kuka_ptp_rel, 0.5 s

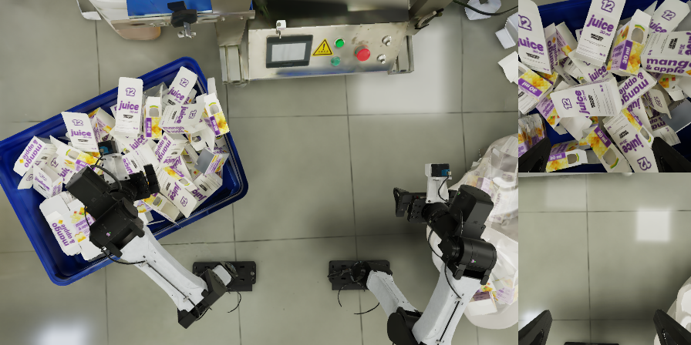R joints -12 76 97 -84 -7 -12, 270 -255 301, 47 3 -88, 4 -100 -1, 95. L joints 43 100 114 -81 16 25, 311 445 276, 46 6 -89, 23 -97 5, 95. Camera 295 210 1191, 2 -8 -100, 1 -100 8

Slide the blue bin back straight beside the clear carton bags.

L: PTP_REL {A1 25.42, A2 20.19, A3 15.58, A4 2.91, A5 9.71, A6 14.61}
